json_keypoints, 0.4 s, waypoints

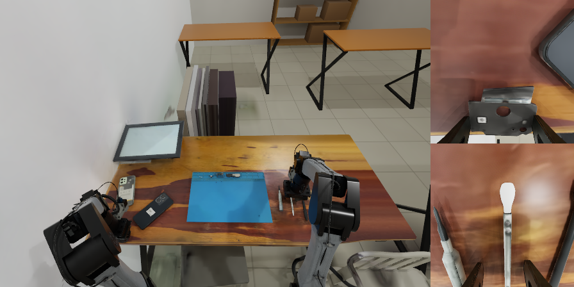R 373 -303 11, 0 2 -100, -12 -99 -2, 43. L 213 412 10, 2 0 -100, -2 -100 0, 66. Camera -67 5 823, 69 3 -72, 2 -100 -3
{"right": {"points": [372.6, -305.6, 130.5, 376.6, -271.7, 11.3, 369.1, -333.9, 9.8]}, "left": {"points": [211.4, 411.8, 130.1, 212.2, 368.9, 10.1, 214.3, 454.6, 10.1]}}

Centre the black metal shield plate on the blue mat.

{"right": {"points": [374.0, -303.6, 136.5, 379.1, -265.8, 17.4, 370.5, -335.7, 15.7]}, "left": {"points": [214.6, 411.3, 132.1, 214.8, 389.0, 12.0, 215.7, 434.5, 12.2]}}
